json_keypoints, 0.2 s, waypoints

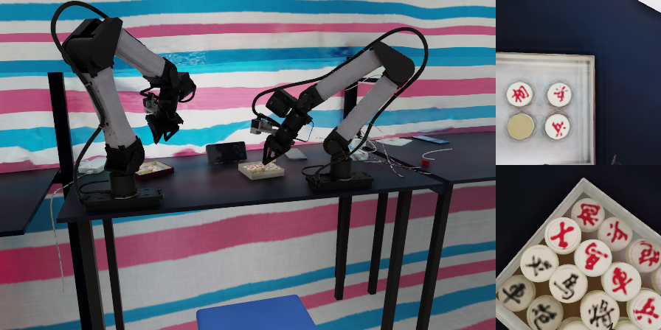R 144 -126 53, 36 41 -84, 75 -66 0, 34. L 245 206 117, 52 18 -83, 47 -87 11, 31. Camera -940 205 377, 93 -23 -29, -24 -97 0
{"right": {"points": [100.5, -175.5, 153.5, 123.5, -108.3, 53.1, 164.0, -143.8, 53.1]}, "left": {"points": [182.0, 184.6, 217.5, 256.7, 183.7, 120.1, 232.4, 228.5, 114.6]}}

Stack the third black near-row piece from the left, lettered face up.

{"right": {"points": [100.5, -174.5, 143.6, 122.9, -109.3, 42.0, 162.2, -144.1, 41.8]}, "left": {"points": [182.1, 184.5, 217.5, 256.8, 183.9, 120.2, 232.8, 228.3, 114.7]}}
